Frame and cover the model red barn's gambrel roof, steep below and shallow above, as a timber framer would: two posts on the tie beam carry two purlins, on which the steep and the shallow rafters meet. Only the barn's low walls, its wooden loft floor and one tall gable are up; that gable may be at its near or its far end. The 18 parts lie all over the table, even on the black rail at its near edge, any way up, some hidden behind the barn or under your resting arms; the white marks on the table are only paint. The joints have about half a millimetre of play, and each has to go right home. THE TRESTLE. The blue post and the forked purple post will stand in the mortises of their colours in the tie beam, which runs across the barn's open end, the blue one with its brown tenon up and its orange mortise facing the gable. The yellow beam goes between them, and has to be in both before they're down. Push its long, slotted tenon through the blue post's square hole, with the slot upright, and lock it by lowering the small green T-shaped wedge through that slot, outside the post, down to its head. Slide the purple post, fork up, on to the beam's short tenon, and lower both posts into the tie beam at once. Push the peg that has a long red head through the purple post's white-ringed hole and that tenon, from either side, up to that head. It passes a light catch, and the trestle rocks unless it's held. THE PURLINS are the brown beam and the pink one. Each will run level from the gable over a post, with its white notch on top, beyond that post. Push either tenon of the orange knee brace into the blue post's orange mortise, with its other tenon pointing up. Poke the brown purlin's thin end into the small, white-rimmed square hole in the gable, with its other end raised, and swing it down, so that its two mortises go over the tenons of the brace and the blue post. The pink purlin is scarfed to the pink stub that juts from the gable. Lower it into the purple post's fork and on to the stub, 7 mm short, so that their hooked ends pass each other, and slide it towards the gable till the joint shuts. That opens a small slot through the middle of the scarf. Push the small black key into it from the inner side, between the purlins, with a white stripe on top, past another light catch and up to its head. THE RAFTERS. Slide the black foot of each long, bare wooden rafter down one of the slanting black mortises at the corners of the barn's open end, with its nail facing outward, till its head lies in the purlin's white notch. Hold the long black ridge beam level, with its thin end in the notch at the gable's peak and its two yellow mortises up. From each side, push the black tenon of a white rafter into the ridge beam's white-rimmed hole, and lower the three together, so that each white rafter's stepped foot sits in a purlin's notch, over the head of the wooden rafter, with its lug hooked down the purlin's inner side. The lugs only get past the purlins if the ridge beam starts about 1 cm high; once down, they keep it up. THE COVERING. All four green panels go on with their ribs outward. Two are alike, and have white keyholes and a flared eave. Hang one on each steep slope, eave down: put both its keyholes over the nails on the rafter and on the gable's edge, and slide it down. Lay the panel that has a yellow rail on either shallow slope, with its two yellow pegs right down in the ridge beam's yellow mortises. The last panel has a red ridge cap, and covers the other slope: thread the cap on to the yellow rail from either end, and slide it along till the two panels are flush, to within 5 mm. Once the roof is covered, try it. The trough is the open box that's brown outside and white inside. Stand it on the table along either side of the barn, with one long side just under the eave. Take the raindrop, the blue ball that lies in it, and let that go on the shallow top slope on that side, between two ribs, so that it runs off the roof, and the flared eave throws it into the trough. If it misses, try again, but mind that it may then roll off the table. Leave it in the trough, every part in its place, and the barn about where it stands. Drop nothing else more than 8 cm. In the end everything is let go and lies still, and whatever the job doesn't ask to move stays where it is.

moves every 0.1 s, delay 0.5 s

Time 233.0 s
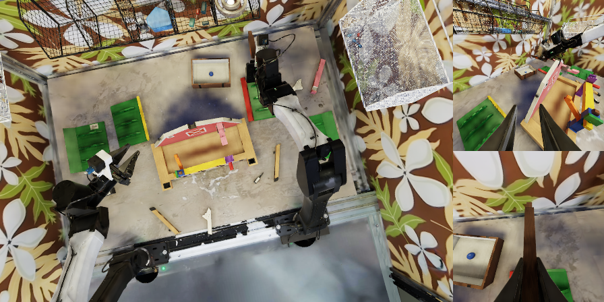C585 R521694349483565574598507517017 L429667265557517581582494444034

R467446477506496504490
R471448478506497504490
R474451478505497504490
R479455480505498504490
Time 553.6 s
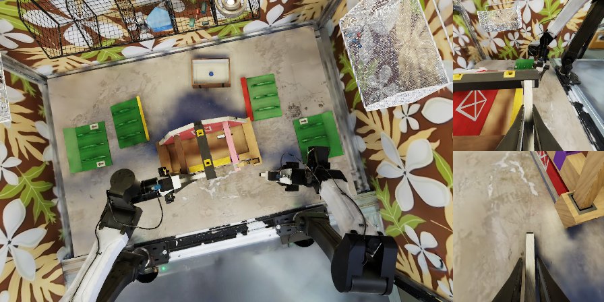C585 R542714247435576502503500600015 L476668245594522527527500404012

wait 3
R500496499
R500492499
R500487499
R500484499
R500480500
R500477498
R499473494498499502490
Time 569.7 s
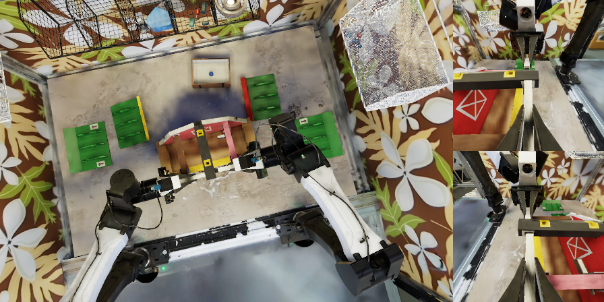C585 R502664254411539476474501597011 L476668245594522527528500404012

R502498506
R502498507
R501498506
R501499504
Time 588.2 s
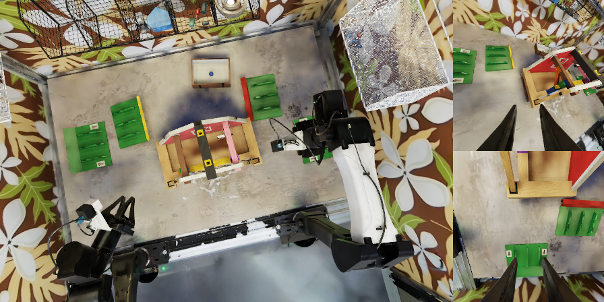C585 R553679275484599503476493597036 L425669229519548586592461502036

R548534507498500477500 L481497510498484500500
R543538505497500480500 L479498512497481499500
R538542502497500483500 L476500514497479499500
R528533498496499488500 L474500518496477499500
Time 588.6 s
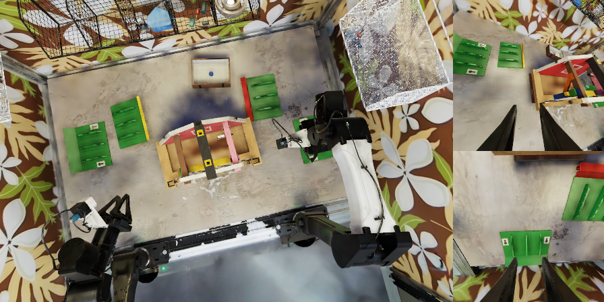C585 R564687279501600507477493597036 L421671230507554584590460519036

R520522495496499491500 L473500520496475499500
R514512495496499493500 L472500523497475499500
R511510491495500494500 L472499525499475500500
R510511488493500494500 L471500526499474500500
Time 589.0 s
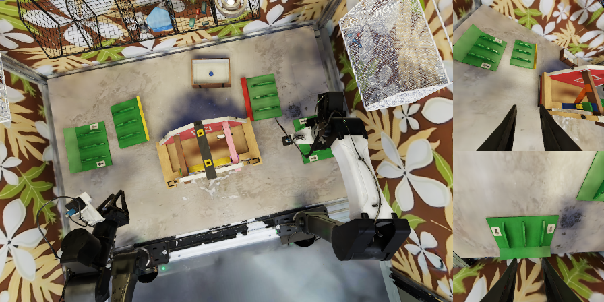C585 R574696283517598510477494597036 L415674232493562578584461538036

R510511486492500495500 L472500527499474500500
R508511487493500496500 L471500529499474500500
R506508489494500497500 L472502530499474500500
R503504493497500498500 L472505529498474500500
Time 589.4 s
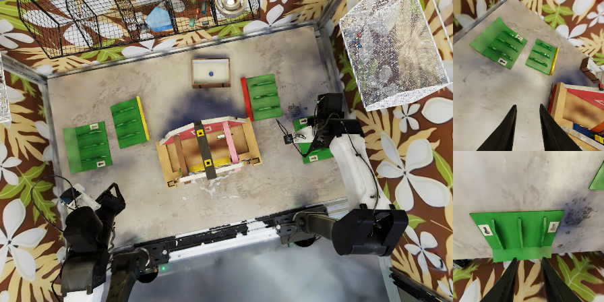C585 R577700286521597513476492597036 L408680236477572565571467562036

R501501497 L471507528497474500500
L471509527495474500500
L471512525494474500500
L472514524492474500500
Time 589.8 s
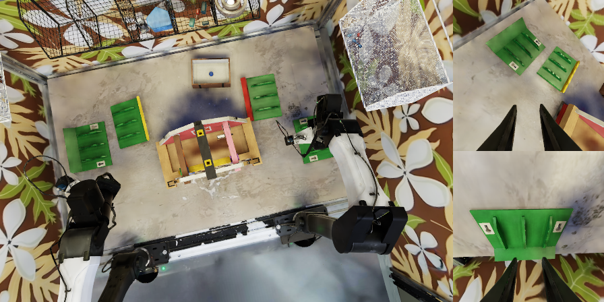C585 R579702284525596510476496597036 L400684244464579550553474581036

L473516521491474500500
L474517520490474500500
L475517517489475500500
L483513506491482500500
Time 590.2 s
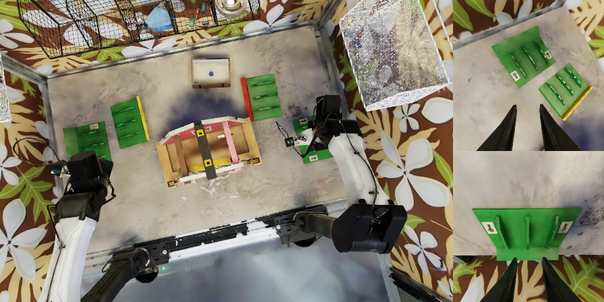C585 R580703283527596509476498597036 L392688254455582534531479593036

L485512502491484500500
L488510499491485500500
L486510506491486500500
L490511501491489500500
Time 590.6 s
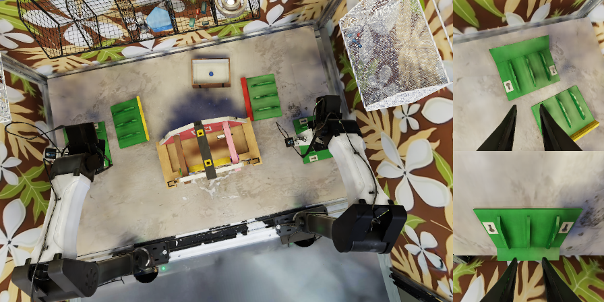C585 R580703283527596508476498597036 L383693266450585515506486599036

L493512493491492500500
L494511490492494501500
L494510492493496501500
L493511494494497501500
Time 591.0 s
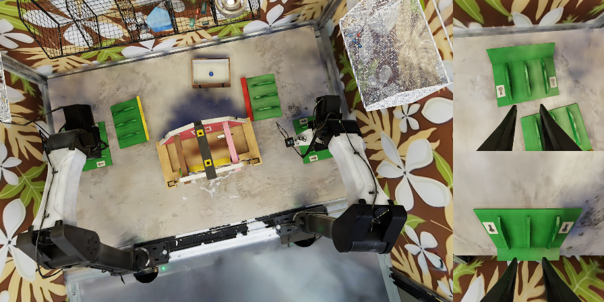C585 R580703283527596508476498597036 L378696272450587503489490599036

L494511495494497501500
L494511495494497501500
L495511496495498501500
L496509495495499501500
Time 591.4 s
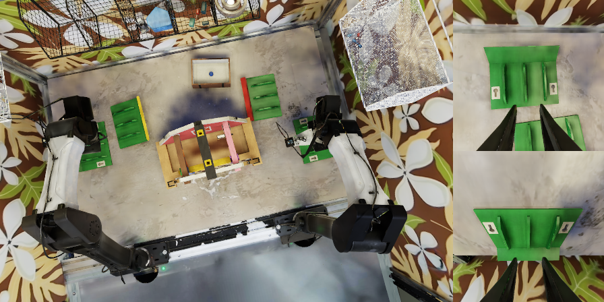C585 R580703283527596508476498597036 L375699274451587495480494598036

L497506494495499501500
L498504495496500501500
L499503495496500502500
L499504494496500501500
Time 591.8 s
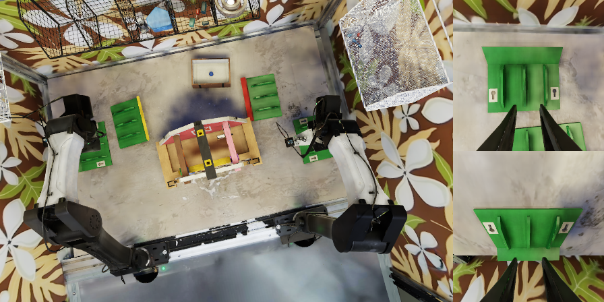C585 R580703283527596508476498597036 L374702274452587492477496597036

L499504494496500501500
L499504494496500501500
L500503495496500501500
L500502497
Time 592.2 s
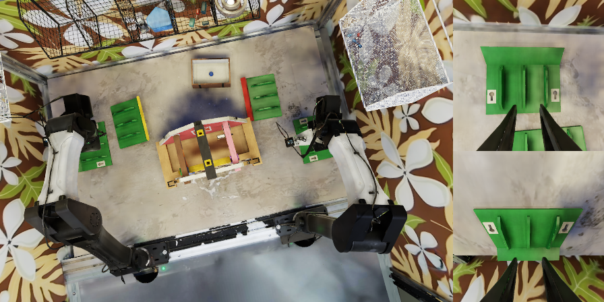C585 R580703283527596508476498597036 L373703275452587492476496597036

hold
hold
L501498502
L501498502
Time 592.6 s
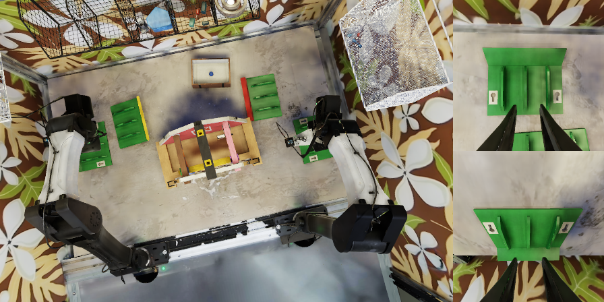C585 R580703283527596508476498597036 L373703274451587489476498597036

hold
hold
hold
hold
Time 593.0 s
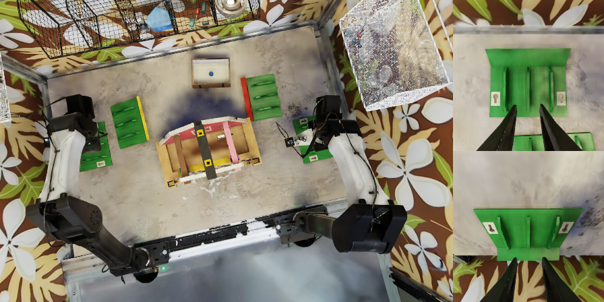C585 R580703283527596508476498597036 L373704273451586487476500597036

R501508501 L497509499
R503517501 L495517498
R503516501 L496517499
R504518504 L494521497
R505519506500500500500 L492521498500501499500
R505522505 L491522497
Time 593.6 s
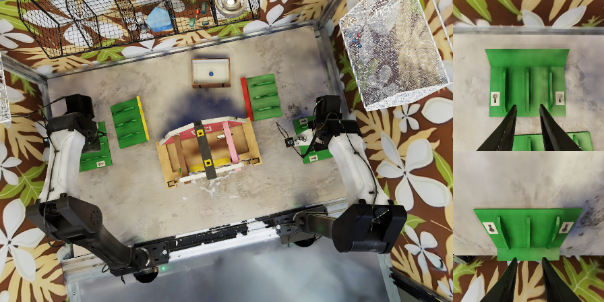C585 R580703283527596508476498597036 L372704273451586488476500597036

R504517504 L493517497
R503514504 L494516498
R504512505 L495514498
R504515504 L495515498
